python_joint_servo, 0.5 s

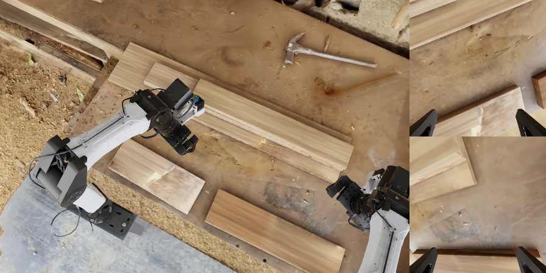R joints -5 98 76 -62 -16 13, 336 -291 107, 13 26 -96, -27 -92 -29, 95. L joints -17 90 68 -58 13 1, 287 186 107, 9 -26 -96, -34 -92 21, 95. Camera 24 -32 1144, 28 15 -95, 47 -88 0
right.servo_j([-0.082, 1.711, 1.332, -1.084, -0.272, 0.230])
right.gripper.move(0.095)
left.servo_j([-0.293, 1.572, 1.187, -1.017, 0.228, 0.026])
left.gripper.move(0.095)

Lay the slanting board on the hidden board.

right.servo_j([-0.205, 1.316, 0.948, -1.038, -0.188, 0.120])
left.servo_j([-0.883, 1.443, 1.009, -0.810, 0.005, -0.588])
